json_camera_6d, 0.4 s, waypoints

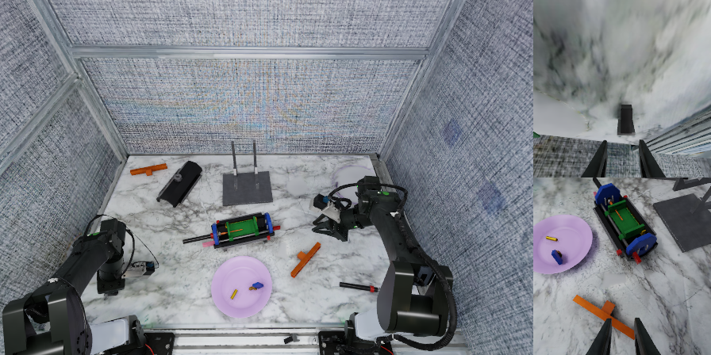R 152 147 816, -73 28 62, 24 -74 63, 22. L -469 327 812, -36 69 62, 36 72 -59, 27. Camera 887, 1 -65 -76
{"right": {"position": [0.152, 0.147, 0.816], "rotation": [-0.634, -0.611, -0.475, 0.242, -0.739, 0.628], "gripper": 0.022}, "left": {"position": [-0.469, 0.327, 0.812], "rotation": [0.861, -0.009, 0.509, 0.357, 0.723, -0.592], "gripper": 0.027}}

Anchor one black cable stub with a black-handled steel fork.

{"right": {"position": [0.152, 0.147, 0.816], "rotation": [-0.634, -0.611, -0.475, 0.241, -0.739, 0.629], "gripper": 0.022}, "left": {"position": [-0.469, 0.354, 0.839], "rotation": [0.864, 0.008, 0.504, 0.346, 0.717, -0.604], "gripper": 0.027}}
